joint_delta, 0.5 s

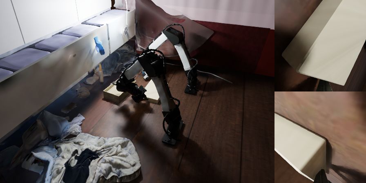R joints -7 120 72 -77 -29 -22, 242 -196 25, -44 54 -71, -6 -81 -58, 0. L joints -19 118 71 -62 42 29, 238 51 28, -44 -55 -70, -47 -53 71, 0. Camera -162 1102 851, 34 -76 -56, -91 -40 0

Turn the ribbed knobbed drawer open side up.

R503329490477443423500 L485335491513470544500
